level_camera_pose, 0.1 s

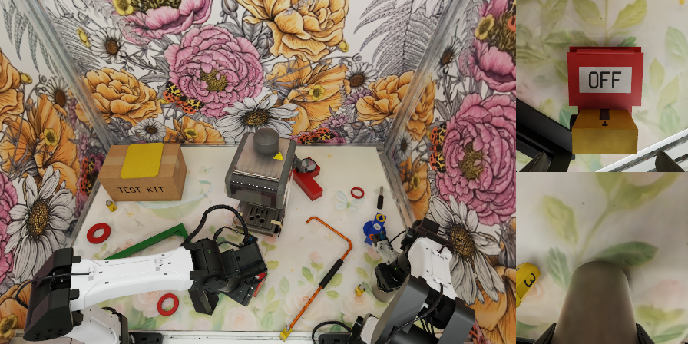R 360 818 272, 0 100 -1, 98 0 21, 52. L -61 760 257, 13 96 23, 87 0 -49, 79. Camera 883, 0 77 64, 100 1 0
R590704318500600499598500521052 L485690314513596523587500451079

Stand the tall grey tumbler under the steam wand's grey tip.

R590703318500600499598500521047 L485689315514596523587499452081
